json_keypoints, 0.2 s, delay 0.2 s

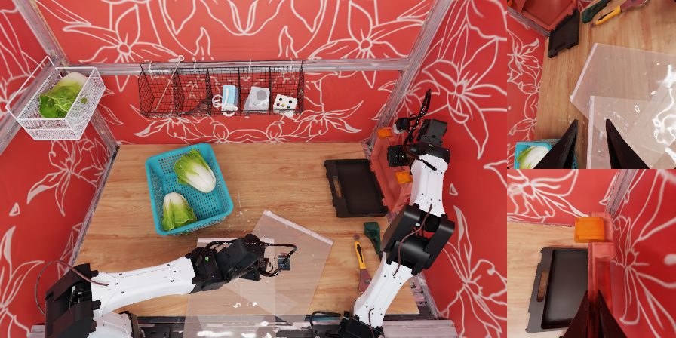R 505 -521 208, 67 -7 -74, 1 -99 11, 11. L 197 -72 146, 48 -54 -69, -83 -3 -56, 39. Camera -92 -48 913, 61 0 -79, -1 -100 -1
{"right": {"points": [424.0, -512.1, 296.1, 504.3, -505.1, 205.9, 504.7, -535.9, 209.2]}, "left": {"points": [139.7, -8.2, 229.5, 172.9, -73.2, 129.7, 222.1, -71.6, 162.6]}}

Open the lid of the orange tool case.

{"right": {"points": [424.9, -511.5, 296.2, 506.5, -502.8, 208.1, 506.8, -522.8, 208.6]}, "left": {"points": [139.7, -8.1, 229.4, 172.7, -73.2, 129.7, 222.3, -71.6, 162.8]}}
